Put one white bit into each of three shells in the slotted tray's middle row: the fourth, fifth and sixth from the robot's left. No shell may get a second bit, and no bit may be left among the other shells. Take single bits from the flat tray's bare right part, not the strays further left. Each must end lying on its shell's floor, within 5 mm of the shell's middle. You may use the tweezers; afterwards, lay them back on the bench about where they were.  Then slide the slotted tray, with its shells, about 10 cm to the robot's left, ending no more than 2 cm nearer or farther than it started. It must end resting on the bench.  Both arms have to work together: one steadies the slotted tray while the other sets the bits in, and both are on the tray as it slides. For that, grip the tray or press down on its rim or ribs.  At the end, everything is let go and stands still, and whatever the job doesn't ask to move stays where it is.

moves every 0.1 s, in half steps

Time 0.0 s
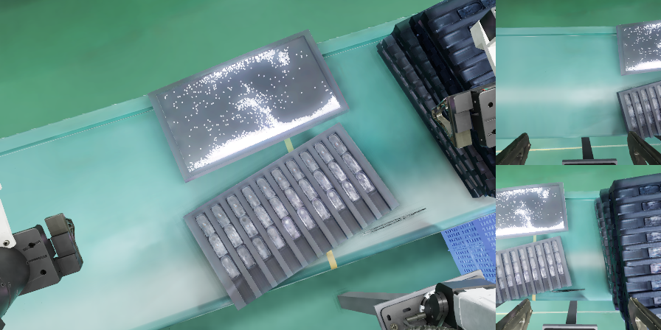C575 R572636306486588545595499531093 L434637263486589543595500531093

R487510511498500499460 L516510494500498500460
R473522522494498498460 L534520489498496499460
R445550547489498495460 L573544477496492499465
R421572569483498493462 L598554469498488499486
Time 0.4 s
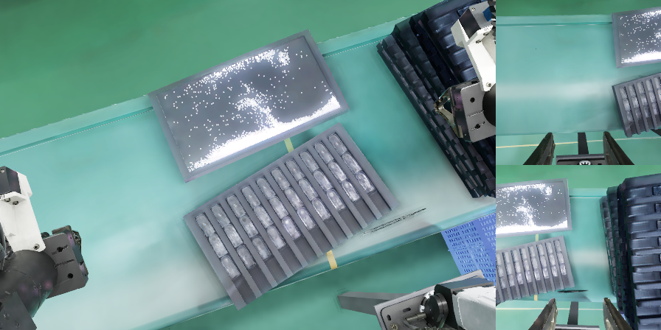C575 R567641309485591540594500534036 L443643260489591539596499529044

R409590583482500491472 L608568463500482500492
R410592587484502491490 L601572464501474502500
R414590586488504490500 L593578472501468502500
R416586585490504491500 L588582475501462502500
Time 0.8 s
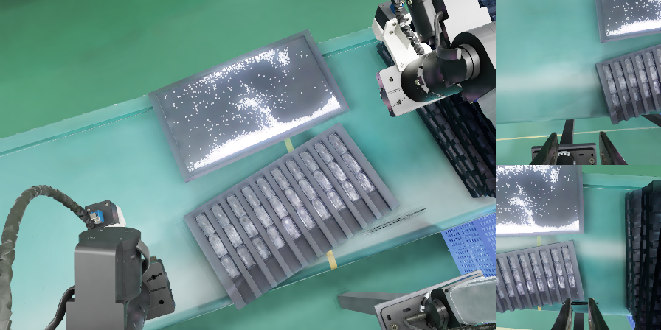C575 R552659320490596525593500538018 L464657252490594534596500528040

R416586587492502492500 L583588479502460501500
R416586585491502493500 L580590481504458499500
R420594578489500493500 L578596482506458500500
R422600572488500492500 L577602486506458500500
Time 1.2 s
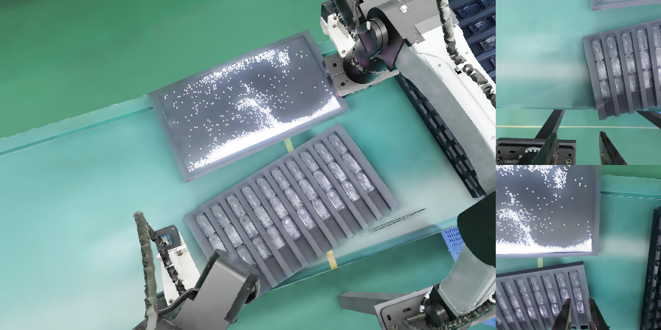C575 R539677332495599515592499539018 L481674246486595528593504536040

R429610561488500492500 L571614491507460498500
R436618553486498492500 L566620493507462496500
R454606537488498492500 L549606501510468494500
R465592528489498493500 L537590508510472494500
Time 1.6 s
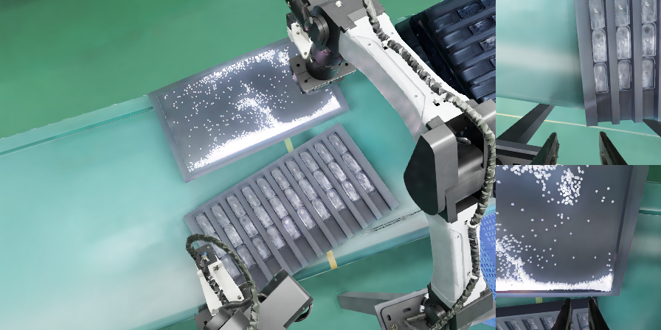C575 R530697340500600505591498541018 L491695242482596523588506546040

R480560513493500496500 L522560517512478495500
R485536510 L512540516509484496500
R488514505 L505518512509490498500
R488504505 L498508508506494500500
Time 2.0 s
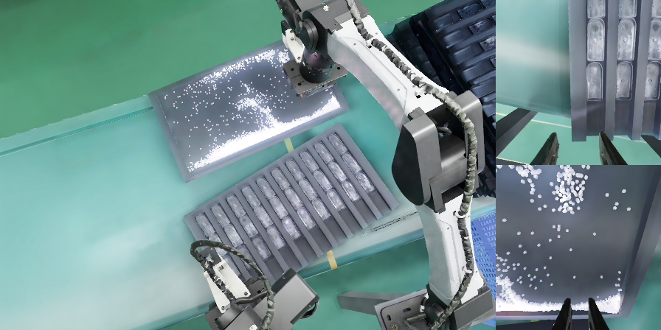C575 R529703341500600503591498540018 L494701244484596524585501553040

R491504502 L493502504505498504500
R492504498 L489502501502498507500
R492504498 L488500499502498507500
R492504498 L488500499500498506500
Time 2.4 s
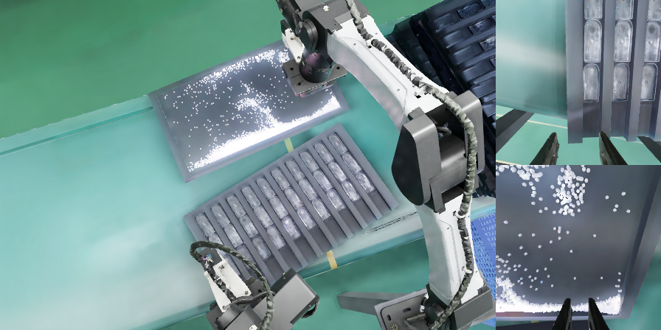C575 R529703342500600504591498540018 L494701244485596525584499554040

R494504498 L488500499500500506500
R494504498 L488500497500500506500
L490500497
L493500496
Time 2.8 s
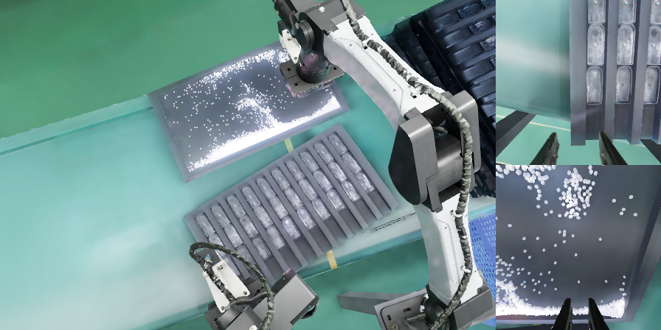C575 R528704342500600504591498541018 L493701244483595526584501554040

L497500497
hold
hold
hold
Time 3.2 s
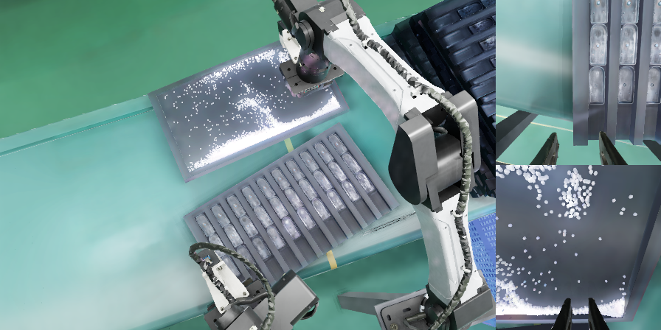C575 R528704342500600504591498540018 L493701244482595526584501554040

hold
R498508506 L503514503
R492518512 L505528504
R495528511 L505532504
R496534505 L507526506
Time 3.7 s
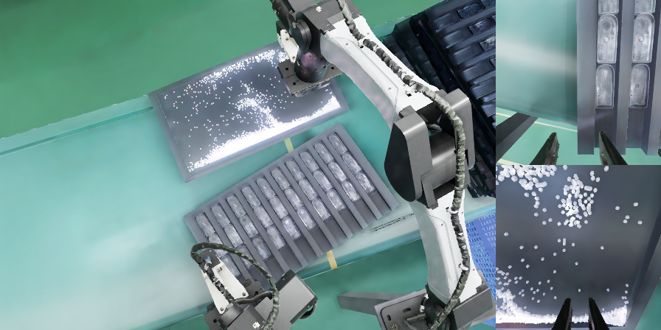C575 R527706343501600503591498540018 L492705243480595524584504554040

R500528500 L512510510504500495500
R500526500 L512504510504500495500
R503524497 L510500509
R503520497 L508500508
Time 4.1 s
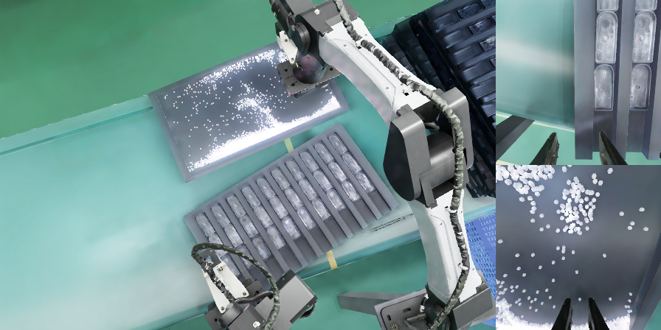C575 R527708343500600504591498540018 L492706243480595525584504554040

R504516495 L509500507
R504516495 L509500507
R504516493 L507500506
R504516493 L505498504
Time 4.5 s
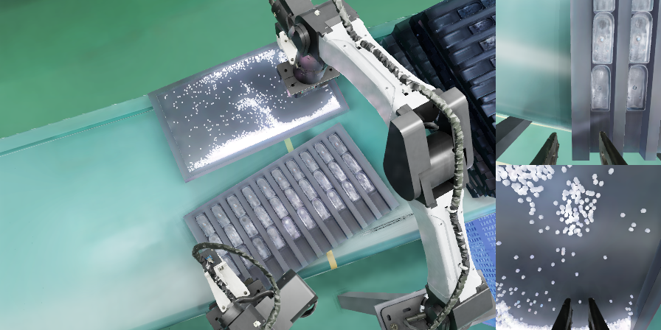C575 R527708344500600504591498540018 L493706244481595525584503554040

R504512495 L503498503
R503508497
R501508496
R501508496
R501508496
R503508497
R501508496
R501508496
R501506498
R501508498
R502508499
R501504496499498498495 L502504501501500498495
R501502496499498498495 L502512501501500498495
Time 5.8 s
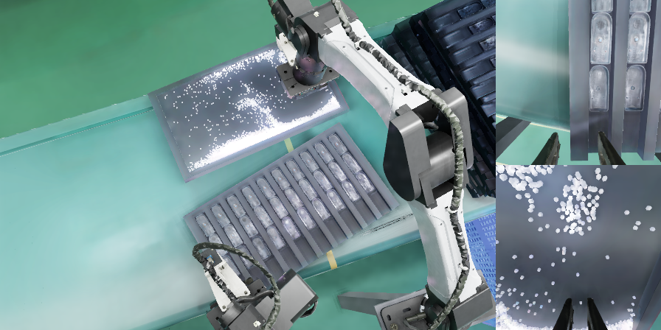C575 R527709343500600504591498541016 L493706244481595526584502554038

R502502499499500498495 L500516500501500498495
R504502499499500498495 L499520498500500500495
R506502500499500498495 L493520494498500501495
R508502500499500498495 L492518492497500503495
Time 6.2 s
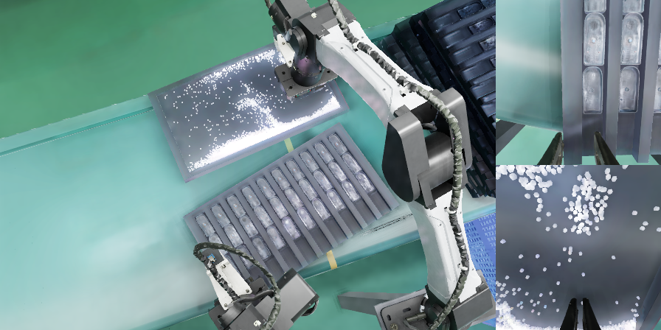C575 R526709343500600504591498541006 L494707245483595527584499554030

R510502501499500498495 L492514492497500503495
R510502501 L492512492497500503495
R508502500 L492512492497500503495
R506502500 L492512492497500503495
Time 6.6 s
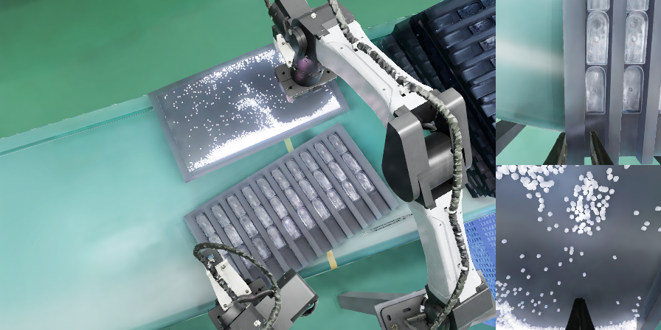C575 R526709343500600504591498541001 L494708245482595527584501554023

R504502501 L493510494497500503495
R504502501 L495506496498500501495
R504502501 L497502497500500500495
R504502501 L499500498500500500495
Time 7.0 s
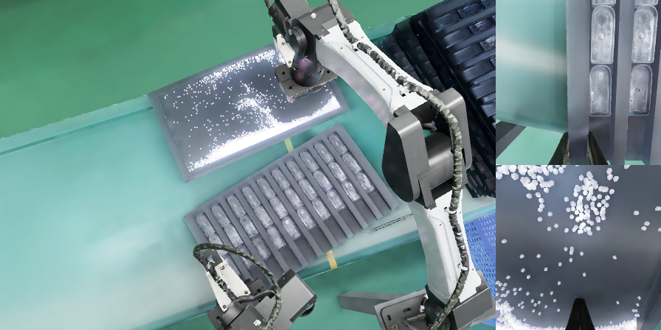C575 R526709343500600504591498541001 L493709244482595526584502554018

R504502501 L501500498500500500495
L498500499500500500495
L498500499500500500495
L498500499500500500508
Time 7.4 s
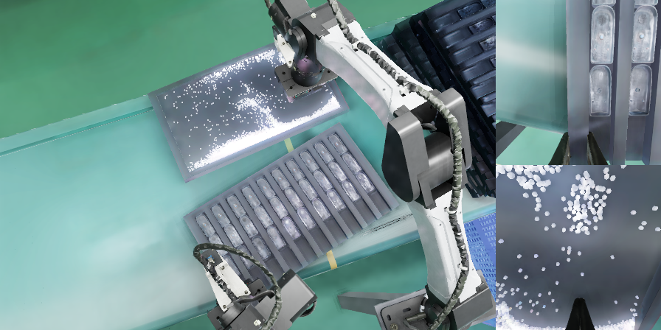C575 R526709343501600504591497542001 L493709244482595526584502554018

hold
hold
R500484500
R500468500
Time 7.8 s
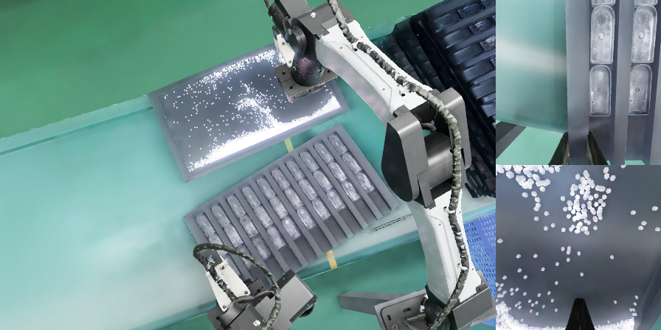C575 R527709343502600504591497542001 L493709244482595526584501554018

R500456500
R496444499
R493438502502500507500
R489440503504500509500
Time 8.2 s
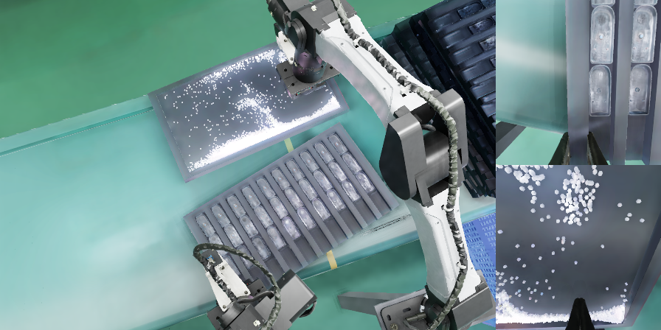C575 R528705342505600502591495542001 L493709244482595526584501554018

R481446478502500509500
R472452451502498509500
R458454405502496509500
R441442374506494510500
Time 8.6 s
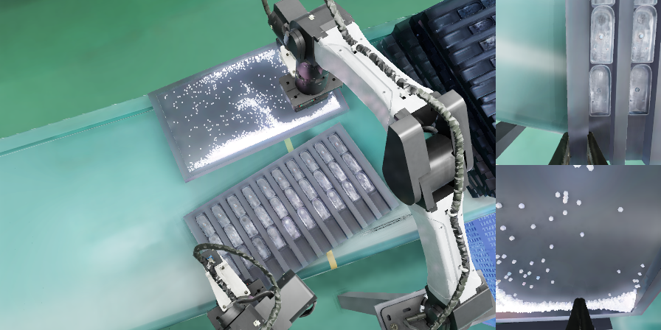C575 R529707332509599494590494544001 L493709244482595526584501554018

R419428364512492516500
R412428370517494519500
R417444371515496521500
R426458370511500520500
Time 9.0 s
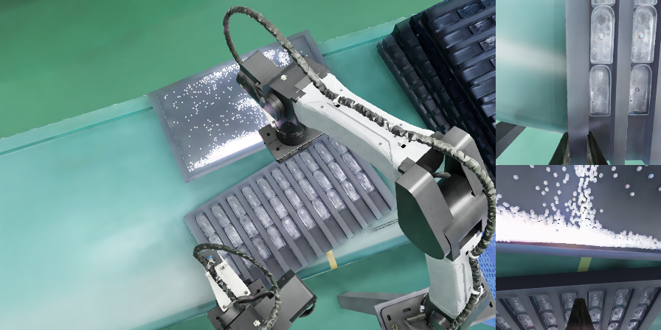C575 R520703308511599497585493552001 L493709244482595526584501554018

R427468366507502519500
R426472363507502519500
R433476384507504521500
R440480401505506520500
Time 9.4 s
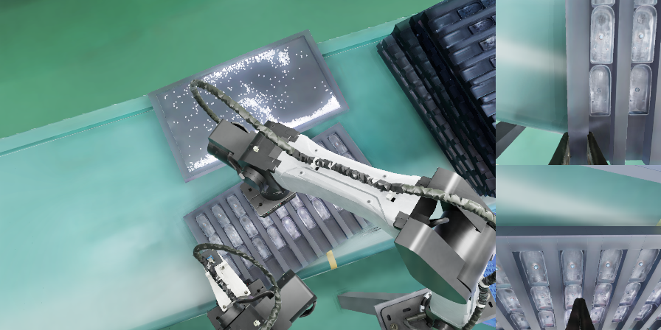C575 R513705286512599498582491556001 L493709244482595526584501554018

R455482438504508522500
R463482461502508521500
R468474479502508521500
R470468488502508521500
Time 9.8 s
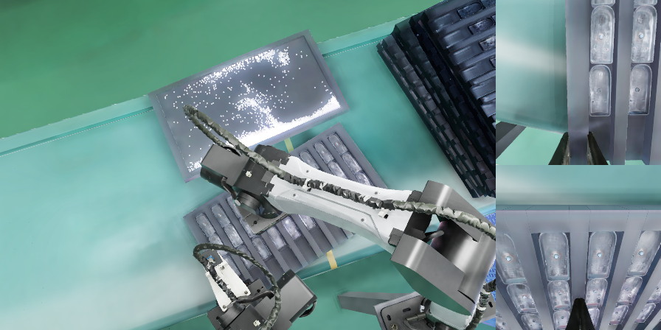C575 R511707281512599499583490555001 L493709244482595526584501554018

R470468488500506521500
R473468486501504519500
R473468486501502519500
R473468486501502519500
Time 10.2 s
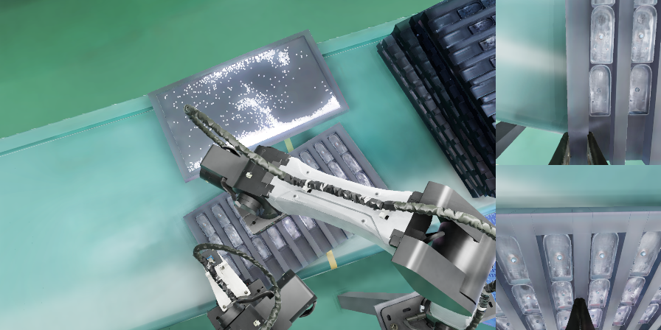C575 R510707281510600499584492554001 L493709244482595526584501554018

R476468489500502516500
R486474492501502513500
R493486496500502506500
R499498498
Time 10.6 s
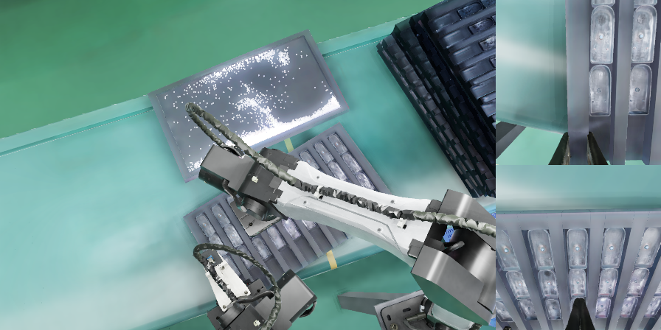C575 R507703280503600500585498553001 L493709244482595526584501554018

hold
R504504499
R504504501
hold
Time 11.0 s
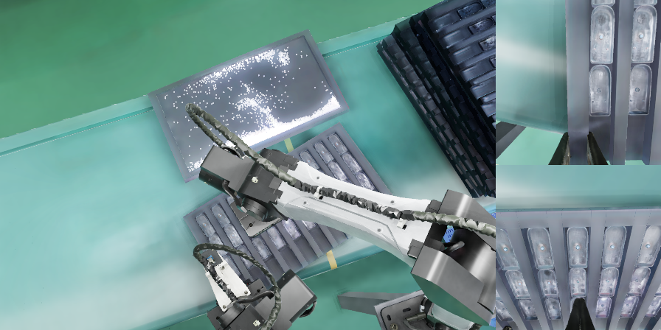C575 R507703280503600500585498553001 L493709244482595526584501554018

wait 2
R497508503
R493514504
R493516504
R495522503
R497528503
R498528501
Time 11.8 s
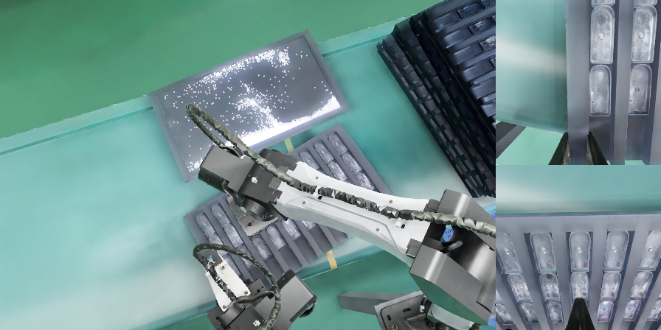C575 R507704280502600500585498553001 L493709244482595526584501554018

R500530500
R500530500
R502526499
R502522499
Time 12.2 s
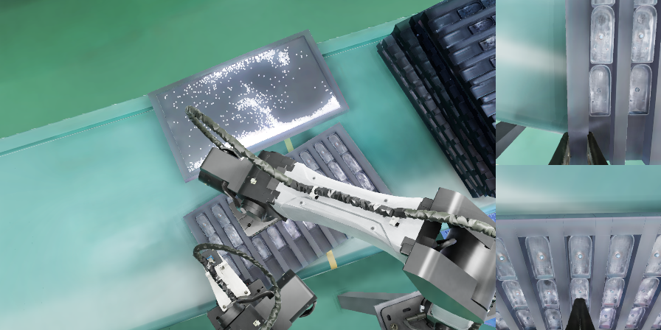C575 R506706280502600500585498553001 L493709244482595526584501554018

R502518501
R500516500
R502516499
R502514499
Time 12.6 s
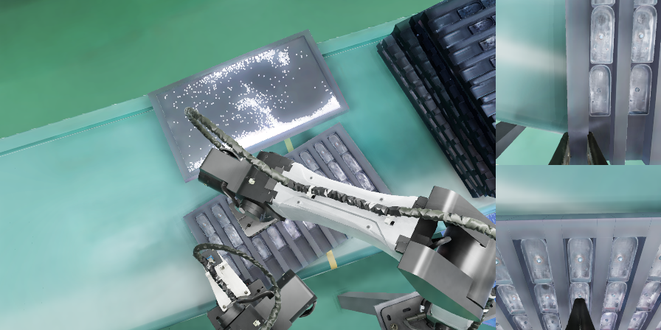C575 R507707280503600500585498553001 L493709244482595526584501554018

R502508501
hold
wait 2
R502500501500500500507
R502500501500500500507
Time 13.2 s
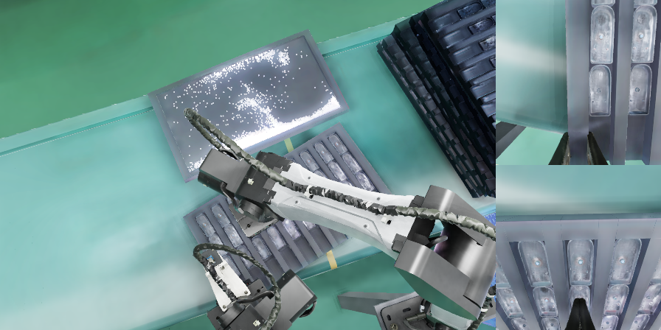C575 R507708280503600499585498553002 L493709244482595526584501554018

R500500500500500500506
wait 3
R500492500
R500484500
R499476502
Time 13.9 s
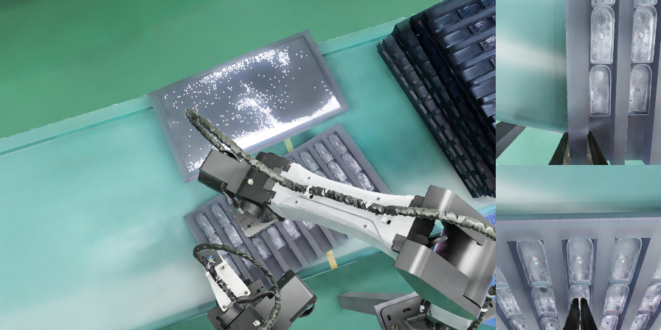C575 R507708280504600499585497553004 L493709244482595526584501554018

R498468501
R495468503
R492470506
R490472506
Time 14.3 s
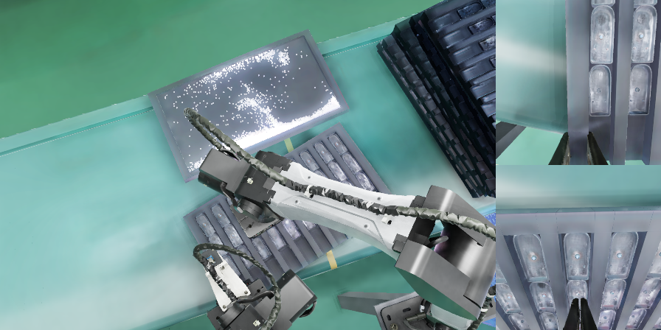C575 R508707279505600498585496553004 L493709244482595526584501554018

R490474506
R490474506
R490474508
R490478506
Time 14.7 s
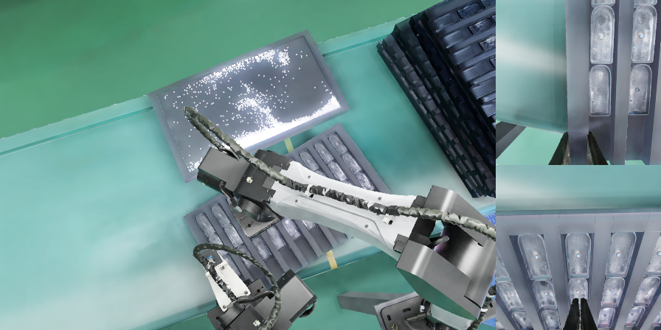C575 R507706280505600499585497553004 L493709244482595526584501554018

R495482505
R498486501
R498490501
R498496501
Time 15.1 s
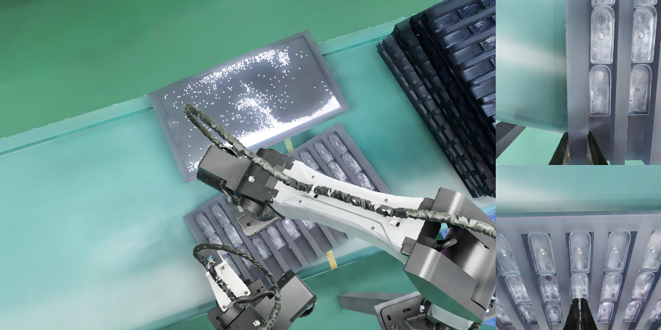C575 R506704280503600499585498553004 L493709244482595526584501554018

hold
hold
hold
R507492519500500500509
R515484535500502500509
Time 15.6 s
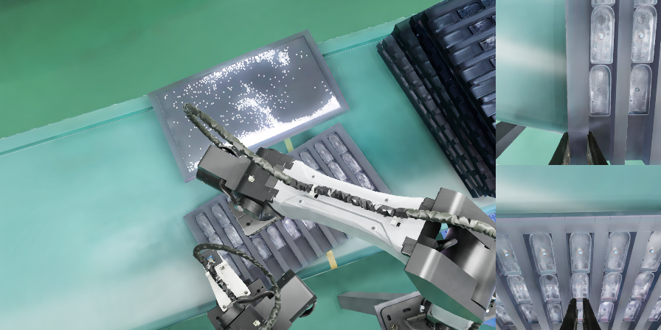C575 R506703280503600500585498553010 L493709244482595526584501554018

R535476584502504501505
R557476626502506501500
R571484650502506499500
R576496654501504496500
